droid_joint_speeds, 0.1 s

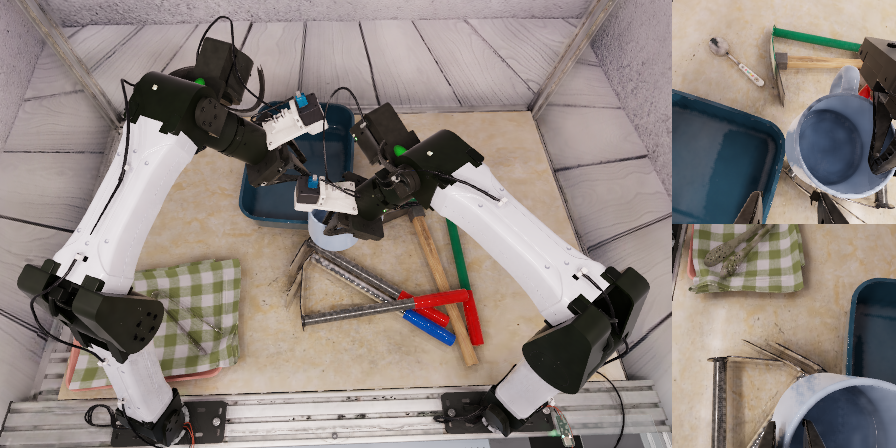R joints 35 103 101 -66 -31 -51, 288 0 227, -2 62 -79, 100 4 1, 15. L joints -23 114 128 -78 35 46, 371 47 282, 11 -66 -74, -98 -21 4, 34. Camera 0 5 796, 46 -2 -89, -3 -100 1

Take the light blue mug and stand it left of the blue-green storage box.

[0.01, 0.00, -0.01, 0.00, 0.01, 0.04, 1.00, 0.00, 0.01, 0.01, 0.00, 0.00, -0.01, 0.65]
